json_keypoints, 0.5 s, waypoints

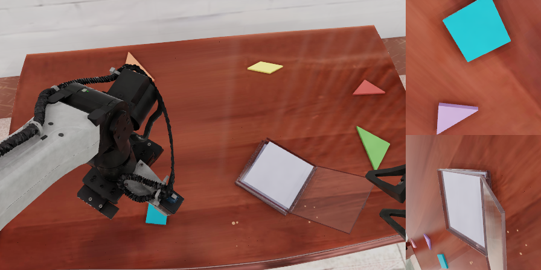R 199 -295 119, 53 58 -62, -41 -47 -78, 93. L 231 127 82, 0 0 -100, -84 54 0, 93. Camera 4 -2 705, 46 0 -89, 0 -100 0
{"right": {"points": [136.0, -364.2, 193.7, 222.6, -268.5, 163.1, 176.0, -321.4, 74.7]}, "left": {"points": [231.6, 127.4, 201.6, 183.7, 157.8, 81.8, 279.0, 97.1, 81.5]}}

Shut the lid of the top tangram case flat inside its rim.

{"right": {"points": [135.9, -358.6, 182.4, 222.9, -261.0, 158.8, 178.6, -310.3, 66.3]}, "left": {"points": [231.2, 133.3, 207.0, 183.3, 165.6, 87.4, 278.1, 102.5, 86.6]}}
